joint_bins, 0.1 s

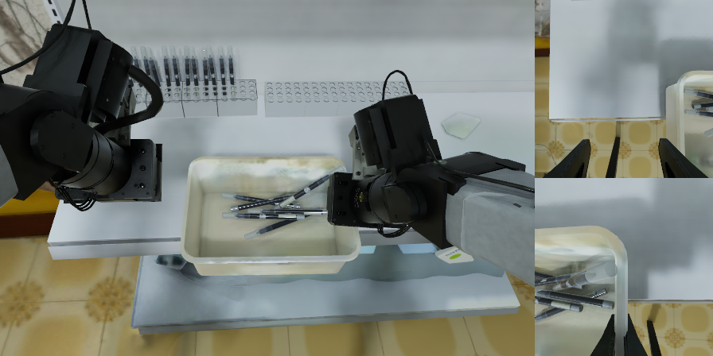R joints 14 85 51 -25 0 18, 348 -146 89, 50 12 -86, -4 -99 -15, 7. L joints -16 86 69 -47 -8 -14, 352 151 158, 47 1 -88, -1 -100 -1, 62. Camera 55 -2 561, 59 -5 -81, -6 -100 2

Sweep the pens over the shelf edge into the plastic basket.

125 139 138 128 126 125 0 128 128 128 128 128 128 170
